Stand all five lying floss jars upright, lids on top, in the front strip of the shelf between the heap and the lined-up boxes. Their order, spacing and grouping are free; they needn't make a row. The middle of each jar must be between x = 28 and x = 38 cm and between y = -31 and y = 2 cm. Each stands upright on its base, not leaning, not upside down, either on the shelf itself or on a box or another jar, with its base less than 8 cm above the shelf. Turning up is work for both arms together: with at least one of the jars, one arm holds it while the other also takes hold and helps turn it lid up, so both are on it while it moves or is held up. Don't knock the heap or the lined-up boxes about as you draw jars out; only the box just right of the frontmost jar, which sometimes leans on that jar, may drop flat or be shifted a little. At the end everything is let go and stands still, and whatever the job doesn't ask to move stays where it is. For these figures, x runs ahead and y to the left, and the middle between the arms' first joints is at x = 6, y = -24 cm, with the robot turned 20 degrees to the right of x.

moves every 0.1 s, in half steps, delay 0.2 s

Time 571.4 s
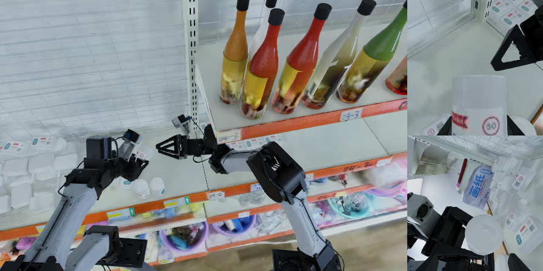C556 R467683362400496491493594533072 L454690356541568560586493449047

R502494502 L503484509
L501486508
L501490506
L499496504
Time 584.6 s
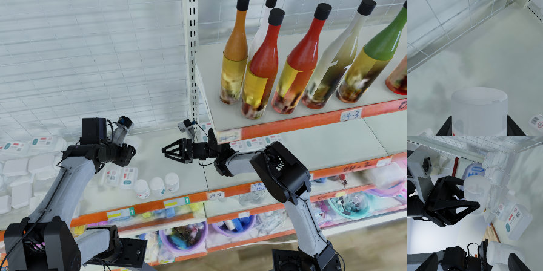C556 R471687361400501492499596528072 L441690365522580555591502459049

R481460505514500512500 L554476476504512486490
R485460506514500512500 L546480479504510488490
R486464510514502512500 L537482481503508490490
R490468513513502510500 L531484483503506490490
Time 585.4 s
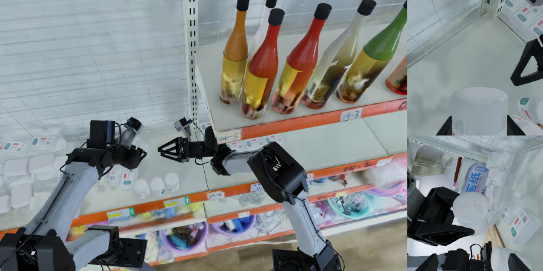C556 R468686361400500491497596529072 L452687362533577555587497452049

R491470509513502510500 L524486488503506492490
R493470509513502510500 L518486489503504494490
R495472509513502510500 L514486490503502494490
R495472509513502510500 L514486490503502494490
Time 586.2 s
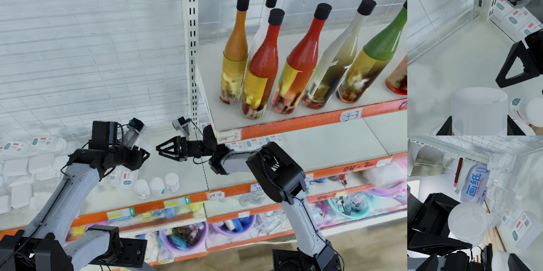C556 R467684362400498491495595531072 L454686361536576554586495450049

R500494502 L503500496
hold
hold
hold
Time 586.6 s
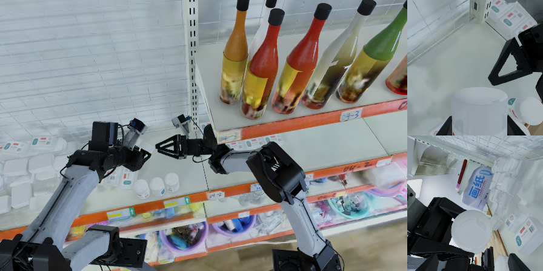C556 R466682362400496491493594534072 L455685360537575554586494449049

hold
R487502506496502497500
R472500512494504497500
R450498510494504497500
R433500504494502497500
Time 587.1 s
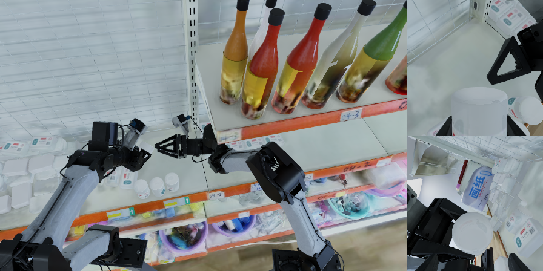C556 R465681363400495492493593535072 L455686360537575554586494449049

R440504495494500497500
R457506491494500497500
R480510497495502495460
R493510505495502495460
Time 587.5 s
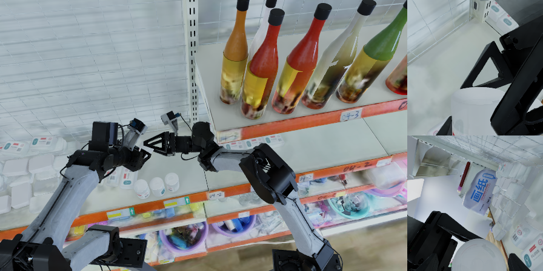C556 R455679362401494491491593536072 L455686360537575554586494449049

R497506506497502495460
R498500502498500498460
R500500502498500498460
R500500502498500498460
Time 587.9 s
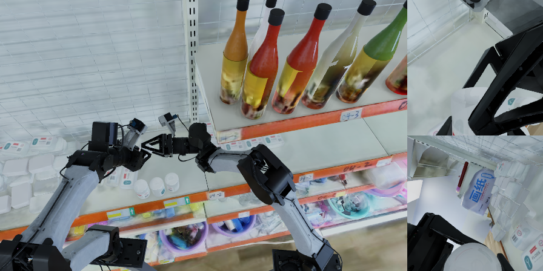C556 R455680363400495492492593535048 L456685360538575554586494449049

R502498502507500493490 L504500503509500495490
R506496503516500488490 L507498505518500489490
R510494502529500480490 L513494506531500483490
R516486502538502476490 L521486511542502476490
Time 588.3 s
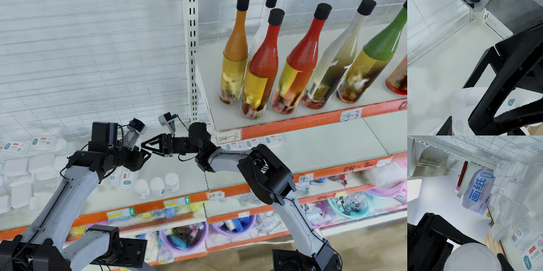C556 R455681363400497491493593537048 L455686360538573556586494449049

R519478505545504472490 L526476516548502475521
R519474505547504473490 L527472520551504473521
R517474507540504478490 L525470522544504478518
R518468503533502485490 L521462523537504481500
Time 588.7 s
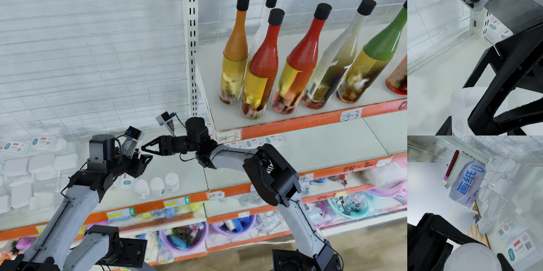C556 R456682362401511490505585553048 L457688360545558568586494449067

R518468501526502490490 L505446507524498488500
R518464501523500495490 L490440484511494494500
R535464497529500494490 L471448467492486497500
R552468492536498489490 L459460461478480501500
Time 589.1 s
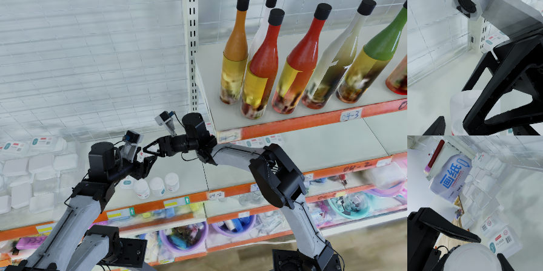C556 R457685363403522494513577563048 L459685360548547574586494449068

R575476487543498484490 L449486474465474503500
R588484483547498481490 L446520480455470505500
R596492482550498479490 L444544485446466506500
R596500480552498478490 L441548487446464508500
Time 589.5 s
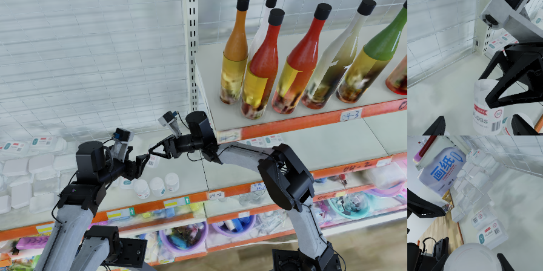C556 R465684362405531497519564575048 L453678356541553574590490458068

R594504478552498476490 L439536489450464509522
R594504480552498476490 L439530491454464509522
R590508478552498476490 L441526491456464509511
R587512475554498476490 L443524491458466510500
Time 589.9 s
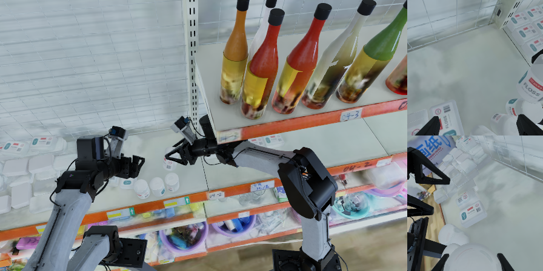C556 R479687359410544505525541588048 L445686354528574561596483476089

R567528462550498475490 L459514492462442484500
R546540452548498477490 L471506493467416463500
R528532462537498485490 L483498493478420460500
R505534466530498492490 L486494500477402450500
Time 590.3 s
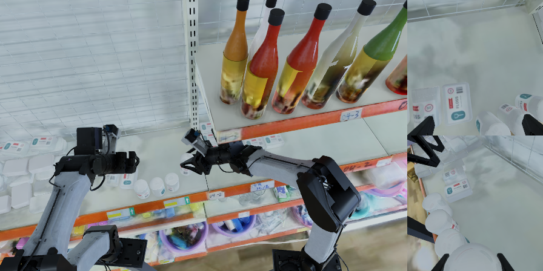C556 R491694354418554516529516594048 L440690353520584550597476502090

R493534481526500500490 L488492502475386439500
R485534490521502505490 L488490502472370429500
R481542495513502506490 L490490502471362423500
R486536500507502505490 L483494503474390447500
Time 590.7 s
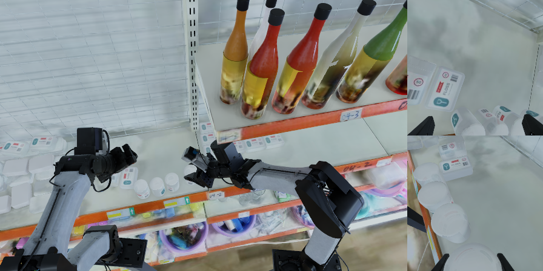C556 R491702348421558520527503596048 L440690352520585548574455550090

R492522499505502507490 L475496502474424470500
R496502497505500507490 L462502500469446491500
R497498493503500507490 L450510496461454502500
R499500492 L445516491456458507500
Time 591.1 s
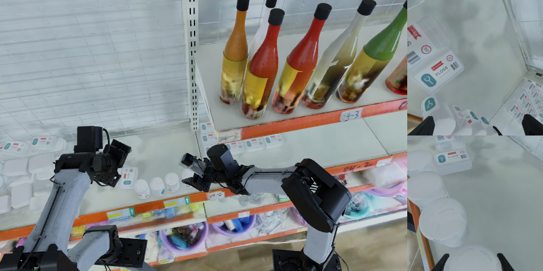C556 R489708349421557523528500596048 L439690353518588544534452581090

R500502490 L442520485452460511500
R502504488 L440520481452462511500
R502504488 L441520477450462512500
R502504490 L441520475450464512500
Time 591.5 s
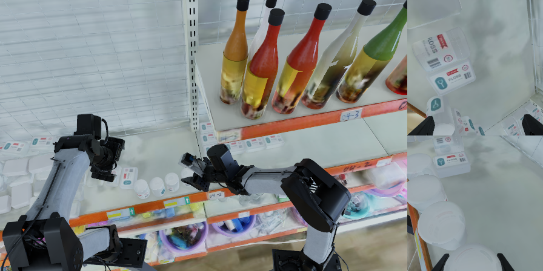C556 R489707349421556524528499596048 L432693354510596528519471594090

R501498494 L442520471448464512500
R501498496 L453528475458472512500
R501498496 L465530474468480511500
R501498496 L475530476476488509500
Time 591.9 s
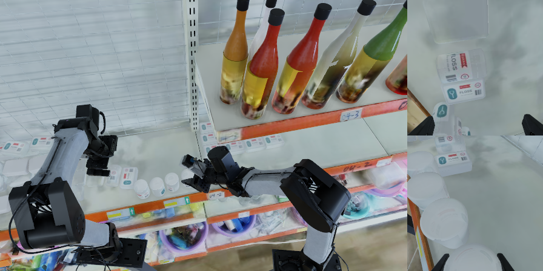C556 R489708349420555524528499596048 L425696355505600508503491600090

R499498496 L479524481482490509500
R499498496 L481524481485492508500
R499498496 L484526483487494508500
L484528483489496506500
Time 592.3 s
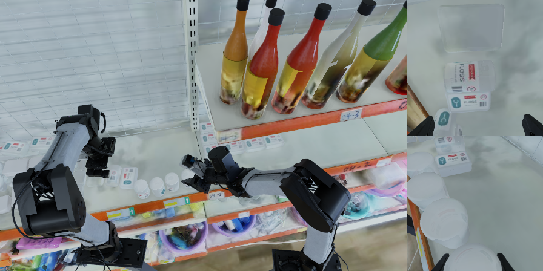C556 R489708348420555524528500596048 L424700354503600503500497600090

L486530484489496506500
L486530486489496506500
L486524488489496506500
L486518486489496506500
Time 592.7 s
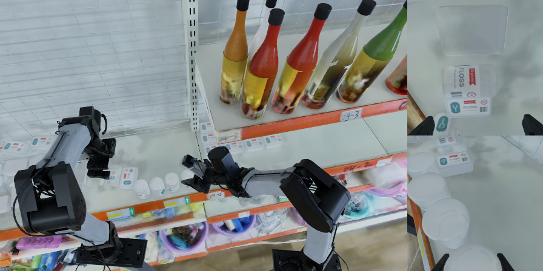C556 R489708348420555523528500596048 L424702354503600503499497600090

L486514484489496506500
L487512480489496506500
L487510480489496506500
L487512480489496506500
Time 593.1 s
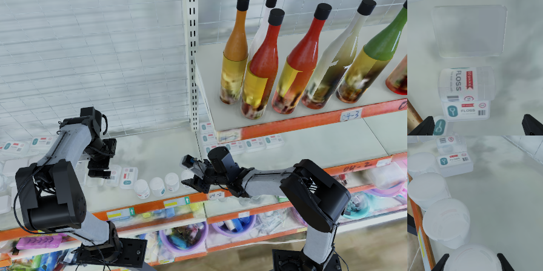C556 R489708348420555523528500596048 L424703355503600503499497600090

L489510480489498504500
L493506483491498503500
L498502488494500501500
L499500492
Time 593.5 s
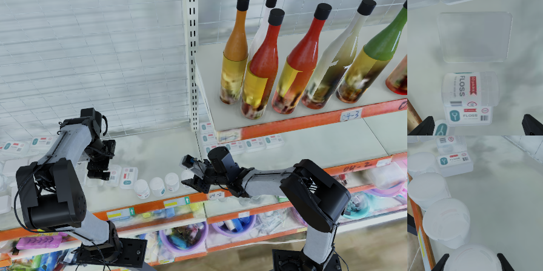C556 R489708348420555523528500596048 L422705354501600500498500600090

L501500494
hold
hold
hold
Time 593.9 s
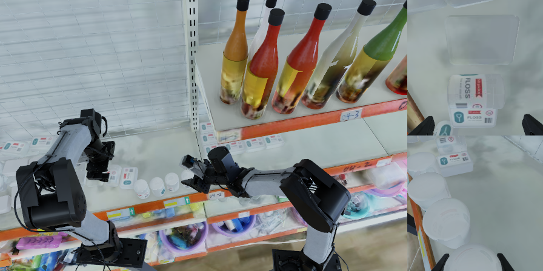C556 R489708348420555523528500596048 L422705352500600498498502600090

hold
R500502502500500500525 L501512508504500501500
R500504502500500500525 L499524518508498501500
R500504502500500500522 L499546520510498502500
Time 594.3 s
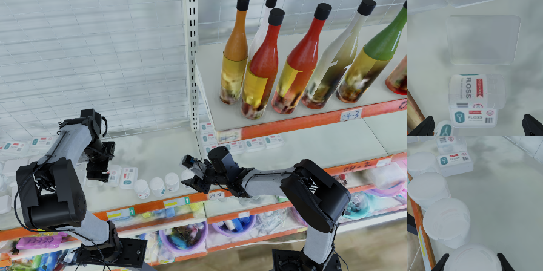C556 R489708348420555523528500596049 L422705352500600498498502600090

R500504502 L498562526512498502500
R504500501 L499564522510498502500
R506498501 L499558522508500501500
R519486497 L499540520508500501500
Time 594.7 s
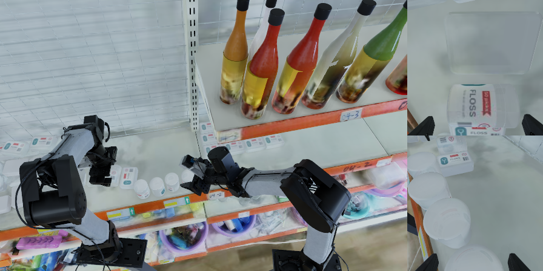C556 R489708348420555523528500596072 L422714350501600496497504600090

R533472493 L499530518508500501500
R540462492495500503500 L500514516508500501500
R541460496493500505500 L500506514506500501500
R524478502482500509500 L500502514
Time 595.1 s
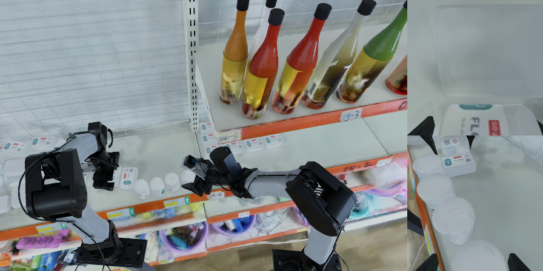C556 R492703346419554522527501596072 L422720350501600496497504600090

R506494503472498512500 L500500512
R487506504461498514500 L500500512506500501460
R474506512457498518500 L500500512506500501460
R467506519454500521500 L500500512504500501460
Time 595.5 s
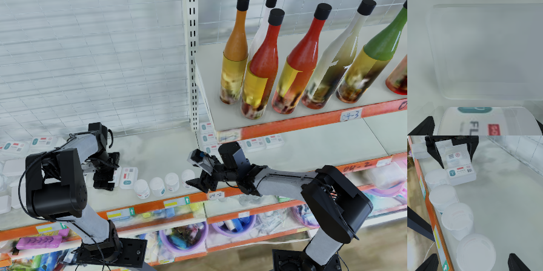C556 R494698346415550517526511596072 L422720351501600496497504600072

R467504519454500523500 L500500512504500501460
R464498521456500526500 L500500510504500501460
R462492522457500528500 L500500510
R462488524459500528500 L500492510
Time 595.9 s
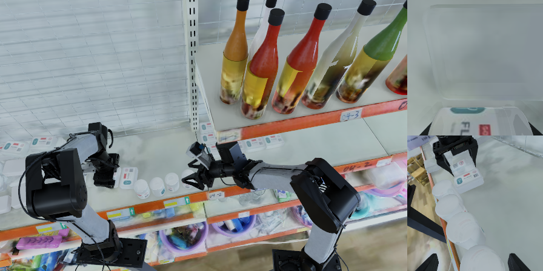C556 R489699348411545506524535591072 L422720351501600496497504600072

R464490527459500528500 L503486509
R464490527459500528500 L505462509504502499490
R463490529459500528500 L509438509505504497490
R465486529459500528500 L522414514508512489490
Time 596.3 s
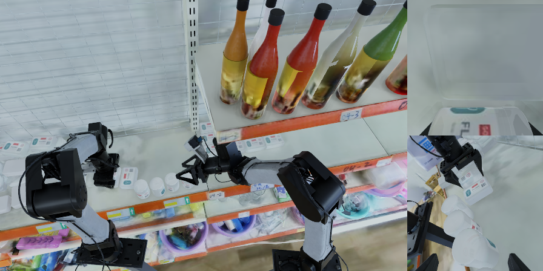C556 R484698350406534498519556581072 L422720351500600496496504600072

R467480529459500528500 L539400510507520483490
R470470534459500528500 L566412504506530475490
R474460536459502528500 L587426501503538468490
R483468530472502522500 L572452493500532474490
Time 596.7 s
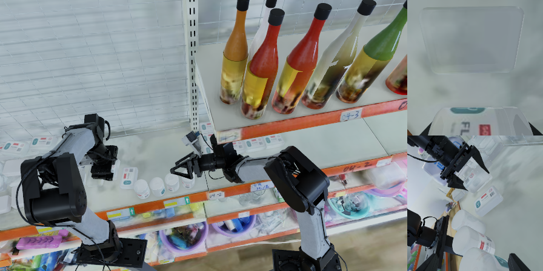C556 R479696352403521492511574567072 L424709356504600503502497600072

R487466530472502522500 L574454495502532472490
R487464534468502521500 L579452500505534468490
R489474533475502516500 L568454502506528475490
R491472535473502518500 L570448505509532471490
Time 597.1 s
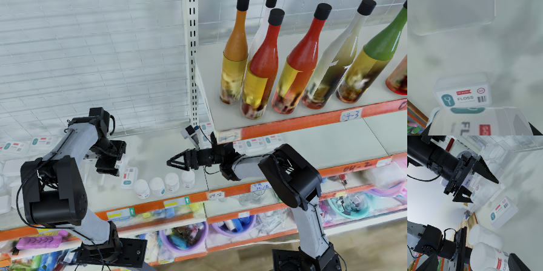C556 R476689355401509490502584554072 L434704356515599502516496599072

R489468535471502520500 L573444501507536469490
R480474535473502518500 L577436500509540465490
R479482531477504515500 L575438497509540465490
R480490525484504510500 L562448491505534468490
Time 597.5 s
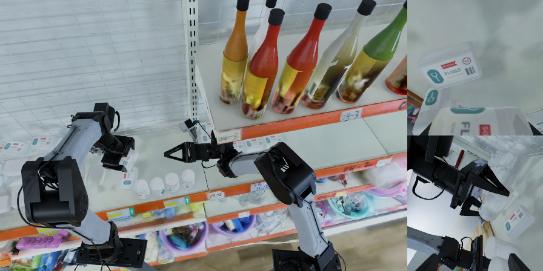C556 R473683359401499489494591542072 L443698359527596503530488595072

R482500524491504507500 L552454488502530472490
R479508519495504503500 L546458489502526476490
R479514515498504502500 L544462489501524478490
R480518513 L540466488501520480490
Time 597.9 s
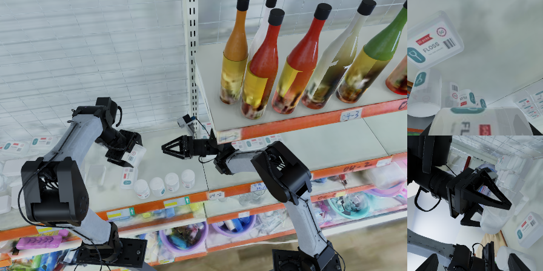C556 R471680361401494488490593536072 L449693359538593502540482590072

R481520515498506500500 L536468489503518480490
R485524518496508499500 L530470490502514484490
R485526520496508499500 L530470492502514484490
R483528520496508499500 L531468495502514484490
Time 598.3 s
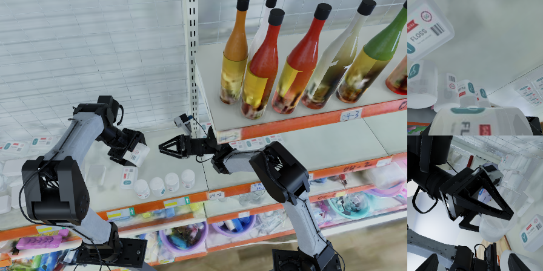C556 R469679360401493487489592537072 L452691358542591500545479587072

R483526522496508499500 L531468495502514484490
R487524520498508500500 L525472494500512486490
R489522521498508500500 L522476491500510488490
R493524521498508498500 L518478491500508490490
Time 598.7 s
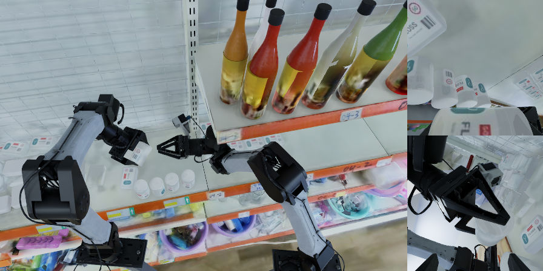C556 R468679360401493487489593536072 L454689359545589500547476585072

R493524521496510497500 L518480491500506490490
R493526521496510497500 L517480493500506490490
R493524519498508500500 L517480493500506490490
R494522515498506500500 L515482494501506492490
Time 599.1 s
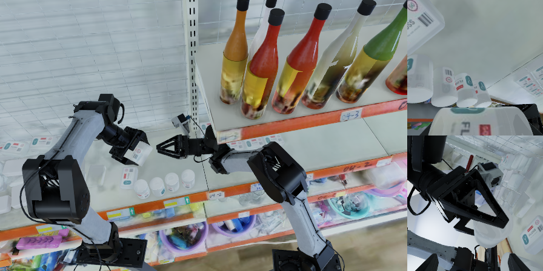C556 R467679360401493488489593536072 L455689358546589499548476584072

R497514510 L511488496501504494490
R499502506 L505494497
R500492502 L500496498
R500492500
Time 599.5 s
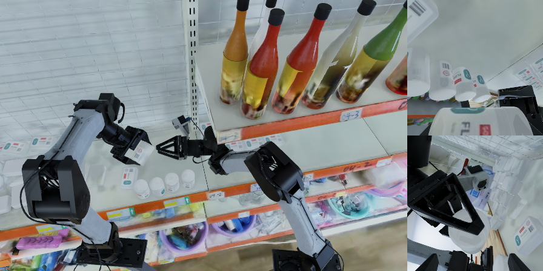C556 R467683362401494490491594534072 L457687358549587497549474583072

R500494498
R500496498
hold
hold
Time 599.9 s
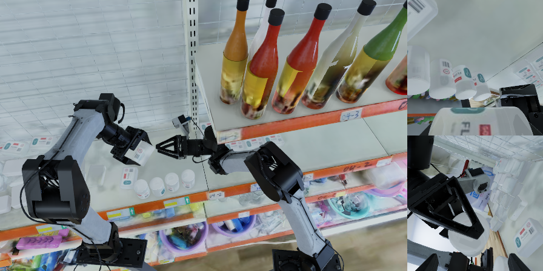C556 R467683362401494491491593535072 L457687357550587497550474583072

hold
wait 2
R484500500498502498500
R468500499496504497500
R444500495497504495500
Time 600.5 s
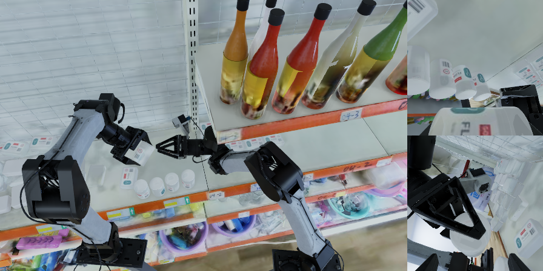C556 R466682362401493491490593536072 L457687357550587497550474583072

R428506493495504495500
R438514495495502495500
R456518497497502495500
R481520505497502493460
